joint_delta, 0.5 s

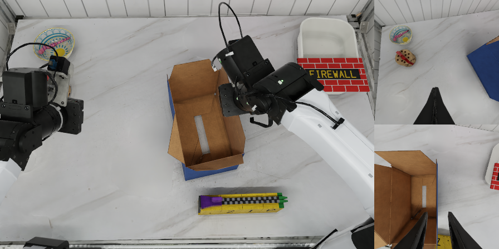R joints 35 95 91 -61 11 22, 341 -106 202, 45 8 -89, 18 -98 0, 40. L joints -7 68 61 -43 2 2, 324 257 199, 62 -12 -77, -18 -98 1, 0. Camera -7 6 846, 40 0 -91, -1 -100 0

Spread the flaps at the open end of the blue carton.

R502488423586511497499
